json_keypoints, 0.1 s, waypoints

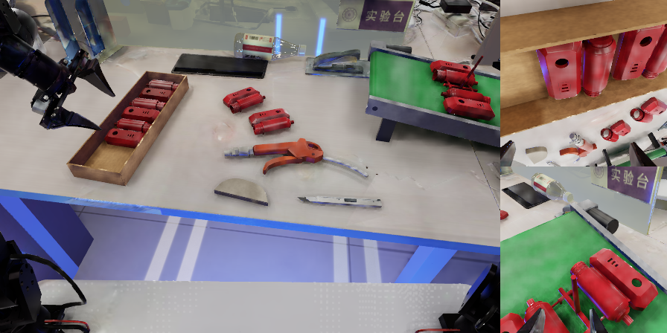R 438 -470 156, 68 65 -34, 67 -74 -7, 31. L 381 299 96, 19 -52 -83, 92 -20 33, 77. Camera -143 -15 491, 69 3 -73, 2 -100 -2
{"right": {"points": [356.4, -548.5, 196.0, 420.8, -451.5, 157.3, 454.9, -488.8, 153.8]}, "left": {"points": [358.9, 361.8, 196.1, 426.0, 289.3, 112.5, 336.6, 308.5, 80.3]}}

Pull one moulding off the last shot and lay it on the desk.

{"right": {"points": [373.9, -533.4, 168.1, 439.2, -437.5, 128.7, 472.6, -474.2, 126.0]}, "left": {"points": [359.1, 361.6, 196.7, 426.0, 289.4, 112.6, 336.6, 309.2, 80.5]}}
